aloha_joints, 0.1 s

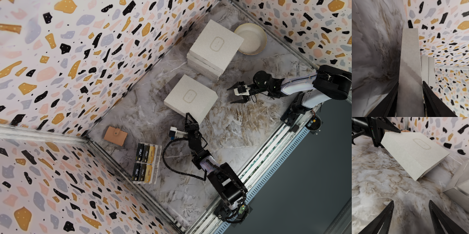R joints 15 95 22 38 -31 -22, 319 -131 46, 57 68 -46, 78 -62 6, 69. L joints -17 115 39 62 21 -81, 428 104 73, 75 -62 -24, 14 -20 97, 45. Camera 367 282 1164, 10 -13 -99, -79 -62 0
[-0.296, 2.012, 0.673, 1.077, 0.371, -1.412, 0.47, 0.262, 1.650, 0.389, 0.671, -0.538, -0.377, 0.73]

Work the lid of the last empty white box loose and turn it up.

[-0.311, 2.031, 0.644, 1.161, 0.331, -1.344, 0.44, 0.249, 1.678, 0.393, 0.745, -0.580, -0.366, 0.74]
